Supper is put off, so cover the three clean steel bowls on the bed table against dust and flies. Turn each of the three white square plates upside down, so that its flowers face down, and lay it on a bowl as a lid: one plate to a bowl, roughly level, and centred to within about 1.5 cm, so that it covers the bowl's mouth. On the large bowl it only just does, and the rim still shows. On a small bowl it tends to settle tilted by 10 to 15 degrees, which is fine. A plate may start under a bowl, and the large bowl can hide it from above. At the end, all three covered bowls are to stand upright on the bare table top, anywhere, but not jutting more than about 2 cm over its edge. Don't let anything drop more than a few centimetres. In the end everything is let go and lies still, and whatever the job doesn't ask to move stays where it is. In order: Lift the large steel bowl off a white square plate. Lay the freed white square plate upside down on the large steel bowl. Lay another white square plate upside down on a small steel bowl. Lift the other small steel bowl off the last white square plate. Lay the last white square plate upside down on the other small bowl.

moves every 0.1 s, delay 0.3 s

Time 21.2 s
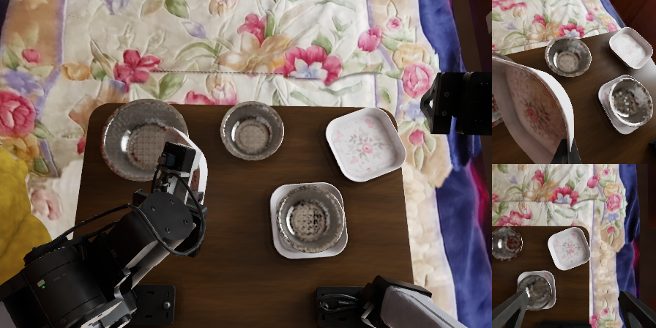C574 R571611304498589545600503497092 L484640280539572557591479464003

L510433523512505465498
L508435522513505465498
L507437520514506466498
L503445520513505467498
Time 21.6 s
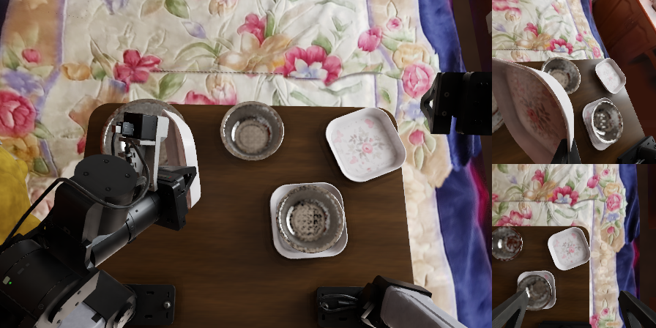C574 R571611304498589545600503497092 L481632287552562559585454473003

L499455519511505468498
L495468518509505469498
L492475518508505470498
L490481516507505472498
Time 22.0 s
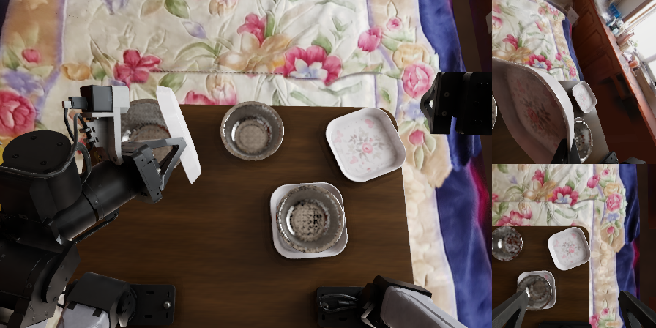C574 R571611304498589545600503497092 L479621295565542563568431475003

L489483514508505474498
L488485512509504478498
L487488511509503481498
L486489509509502484498
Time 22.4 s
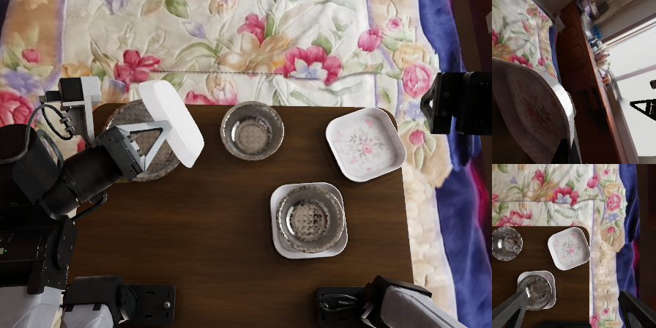C574 R571611304498589545600503497092 L473624301573525564546413482003

L485491509509502486498
L484493508509501488498
L484495508508500490498
L484493508508499492498
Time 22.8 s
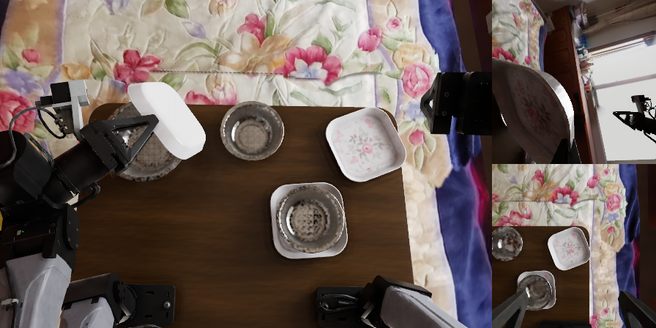C574 R571611304498589545600503497092 L467630306576513564525404490003

L485491507507499494498
L486490507507499496498
L490488504508499498498
L492487505506499499498
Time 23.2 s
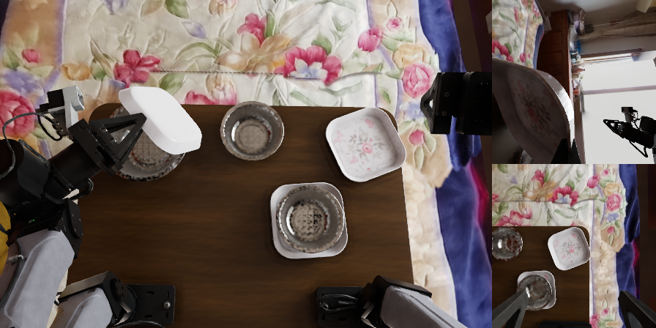C574 R571611304498589545600503497092 L461637309575507565510401498003

L493486505505498499498
L493485506504498500498
L492486508503497500498
L492485509503497500498
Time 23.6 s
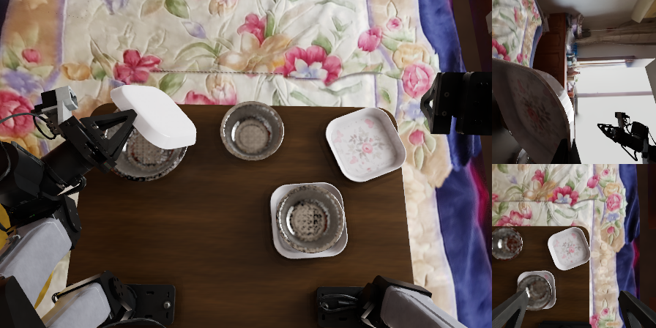C574 R571611304498589545600503497092 L457638311575504566504400502003

L491485511502497499498
L491487511501497499498
L492488509
L494488507503498501498
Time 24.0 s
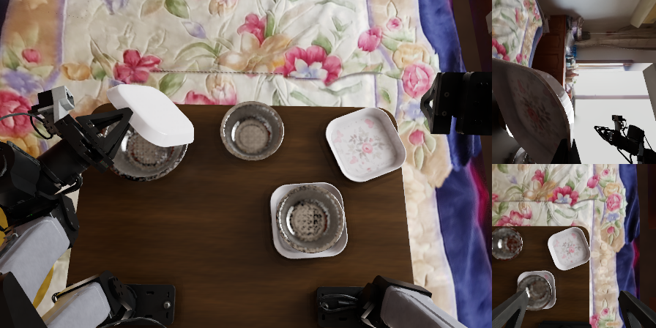C574 R571611304498589545600503497092 L455638312574504568501400504003

L496489506503498501498
L497489506504499502498
L497489506504499502498
L497488506504499502498
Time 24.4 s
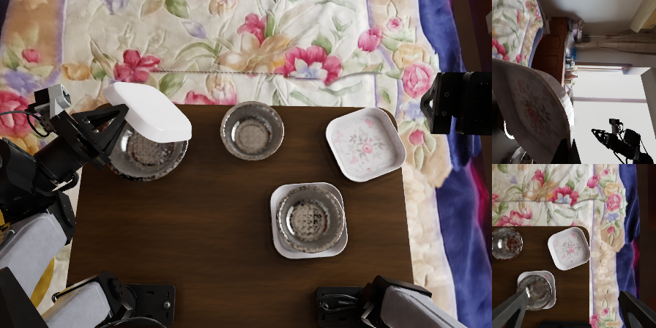C574 R571611304498589545600503497092 L454637313573504568499400507003

L498490504504499502498
L499494502503499501498
L499496501
L499497501
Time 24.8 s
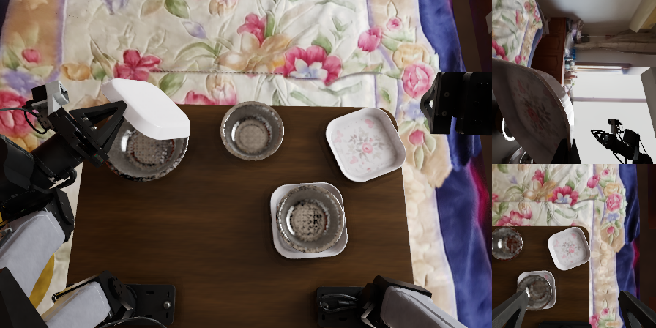C574 R571611304498589545600503497092 L453636314573504569500400505003

L499497501
L500497501
L500497500
L500498500
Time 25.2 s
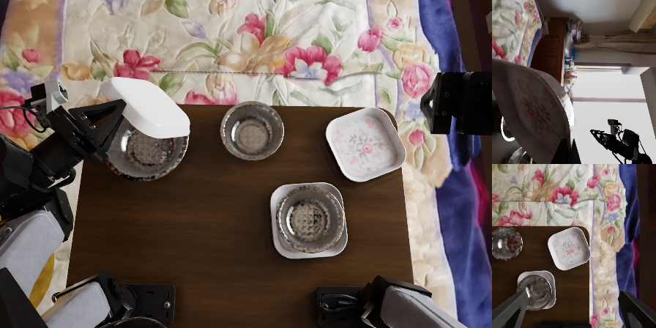C574 R571611304498589545600503497092 L453636315573503569500400505003

hold
hold
hold
hold
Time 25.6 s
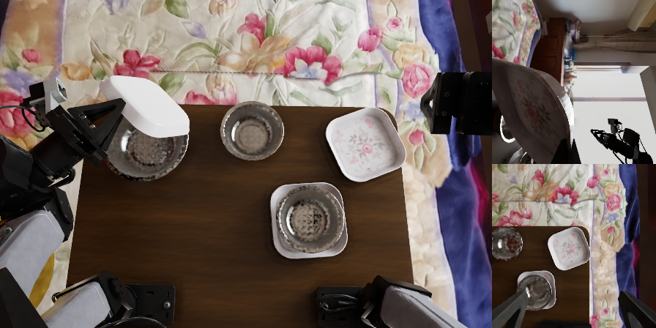C574 R571611304498589545600503497092 L453635315573503569500400503003

hold
L500508500
L499516500
L499522500
L500524498
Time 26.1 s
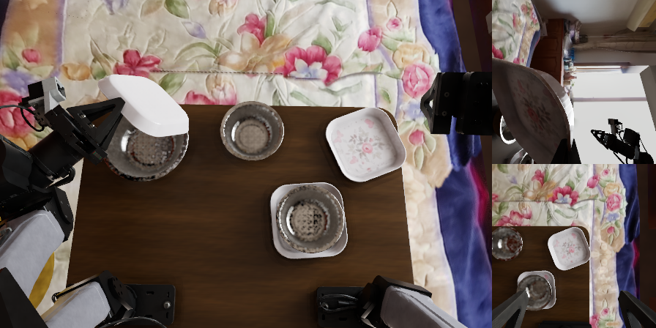C574 R571611304498589545600503497092 L453634315572502569501400502003

L501518497
L501514497
L500511498
L500510498
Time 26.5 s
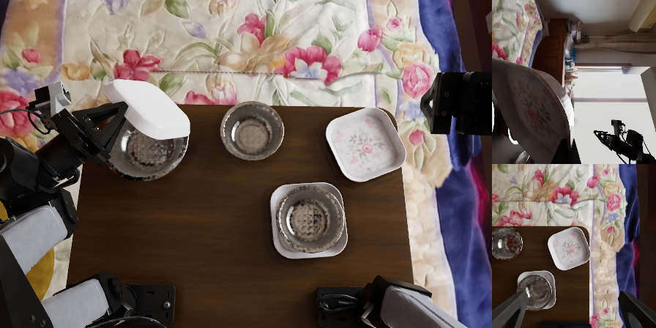C574 R571611304498589545600503497092 L453640315572503569500400504003

L501507497
L501506497
L501506497
L500506497
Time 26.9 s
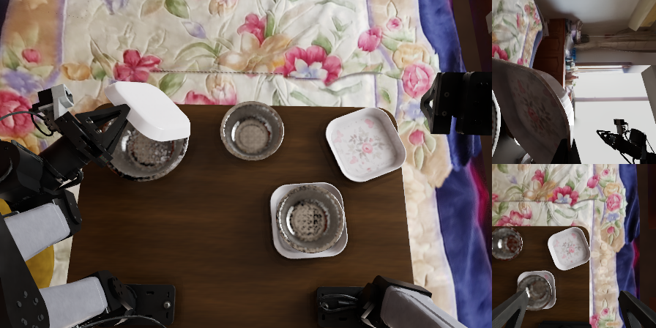C574 R571611304498589545600503497092 L453642315572502569501400502003

L500507497497499499498
L500506498
L500505499498499499514
L499503500499499499511
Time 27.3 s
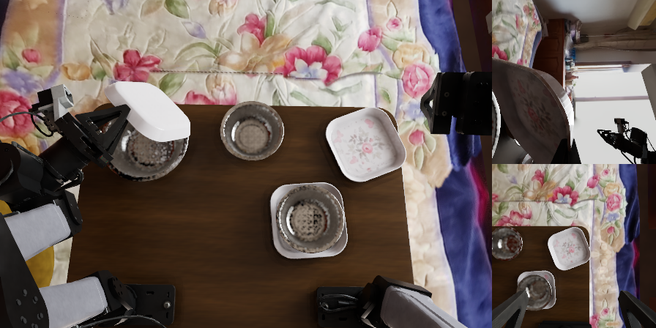C574 R571611304498589545600503497092 L453642315572502569501400501003

L500503500499499499508
hold
hold
hold
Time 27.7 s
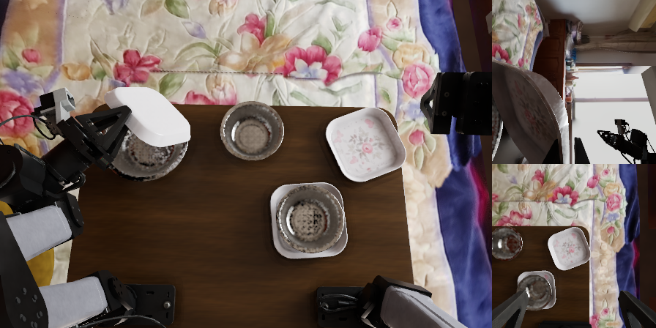C574 R571611304498589545600503497092 L453644315572502569500400503014

L500503498498501502505
L499508496496501504505
L497514492493502506510
L495516488492503508507
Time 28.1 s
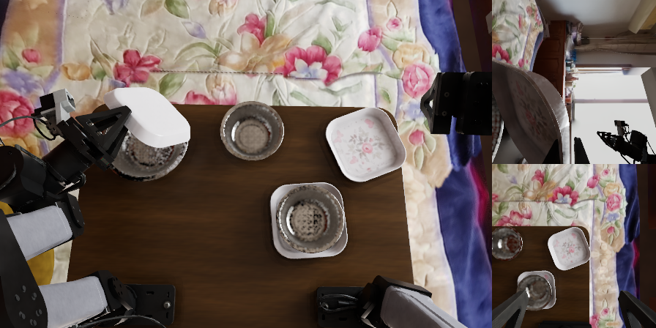C574 R571611304498589545600503497092 L453644315571502570500400503014

L492521487490503510510
L493525485489504510506
L494529482487504511510
L496531480485504511507
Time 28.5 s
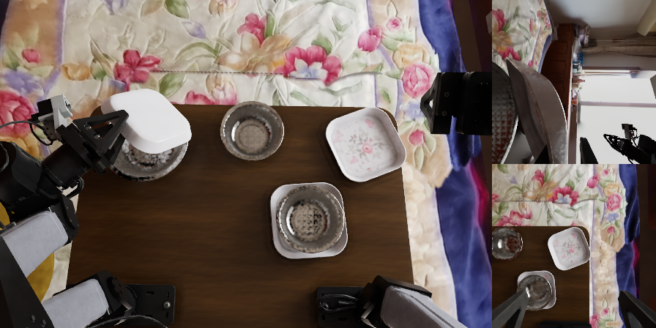C574 R571611304498589545600503497092 L451647313569510571507401508026

L497529480485504513512
L497528482485504514509
L497530484486504513505
L497532486486503513500
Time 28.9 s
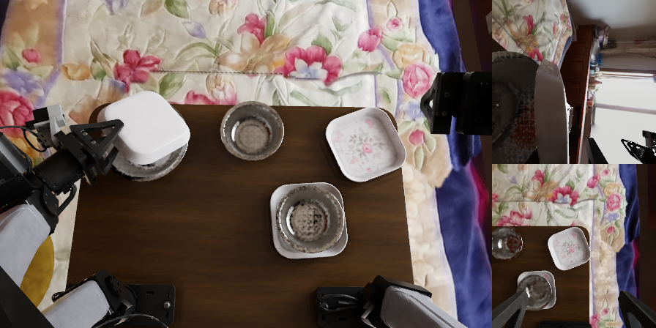C574 R571611304498589545600503497092 L446655311567527569519404520039

L498523487482502512509
L500510487479501512509
L498500488480502514500
L499496485480503515500
